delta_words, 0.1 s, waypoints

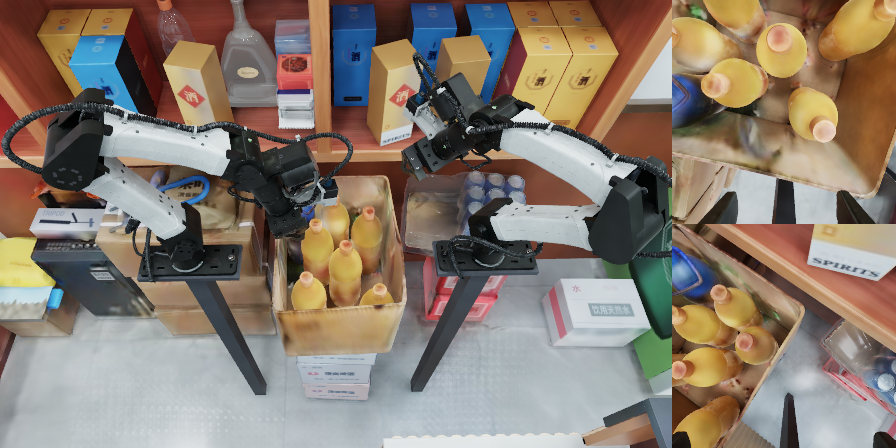R 176 747 656, -32 85 42, 80 1 59, 93. L -88 816 533, 27 96 7, 27 0 -96, 54. Camera 868, -1 84 55, 100 1 0

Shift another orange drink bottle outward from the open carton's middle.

R right 18 up 25 away 11 tipaway 3 cw 4 tipleft 2 open 1 L right 2 down 26 near 9 cw 3 tipleft 2
